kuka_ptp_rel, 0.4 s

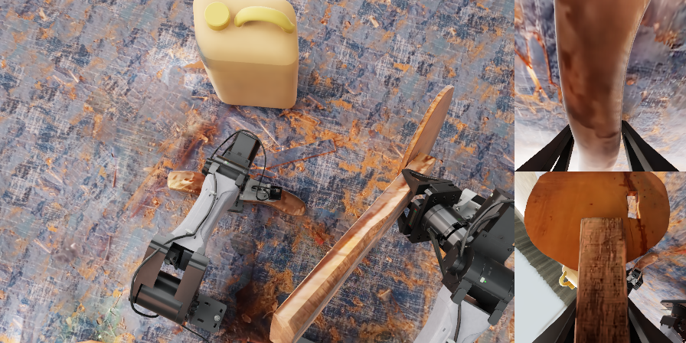R joints -8 96 110 -74 -37 69, 387 -129 317, 47 55 -69, -75 -17 -64, 51. L joints -2 100 59 -50 1 73, 284 175 20, -3 0 -100, -97 -26 3, 61. Camera 212 78 1137, 12 5 -99, 38 -92 0

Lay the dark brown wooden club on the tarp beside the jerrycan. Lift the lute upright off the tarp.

R: PTP_REL {A1 0.02, A2 -0.17, A3 -0.25, A4 0.24, A5 -0.07, A6 -0.04}
R: GRIP(10.5)
L: PTP_REL {A1 0.14, A2 -0.06, A3 -0.08, A4 0.02, A5 0.00, A6 0.14}
L: GRIP(19.8)
